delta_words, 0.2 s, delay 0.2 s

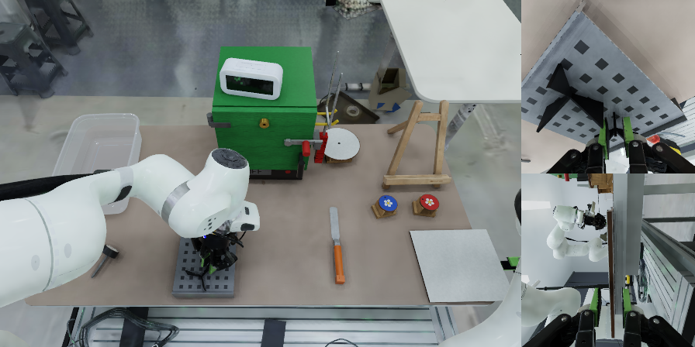R 647 865 288, -100 -1 -1, -1 100 -1, 28. L -136 813 270, -22 94 -26, 78 0 -63, 20. Camera 867, -1 83 56, 100 1 0

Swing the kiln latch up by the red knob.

R right 0 tipaway 0 open 1 L right 5 up 22 away 6 open 1
